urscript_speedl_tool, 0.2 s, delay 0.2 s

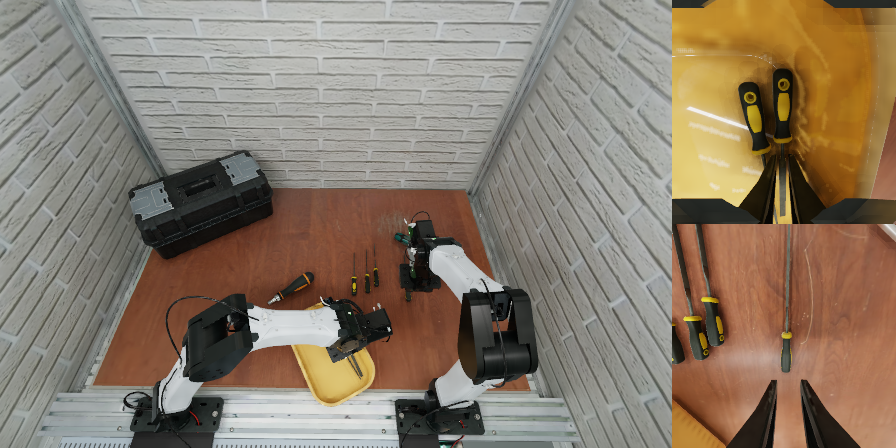R 227 822 420, 0 99 15, 100 0 -2, 24. L 38 871 278, 4 97 22, 89 -13 43, 13. Camera 888, 1 79 62, 100 -1 0

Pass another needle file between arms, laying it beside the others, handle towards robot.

speedl(in_tool([0.001, 0.002, -0.004, 0.00, 0.02, 0.00]), a=5) # right
rq_move(144) # right
speedl(in_tool([0.007, -0.008, -0.037, 0.06, 0.00, -0.01]), a=5) # left
rq_move(255) # left
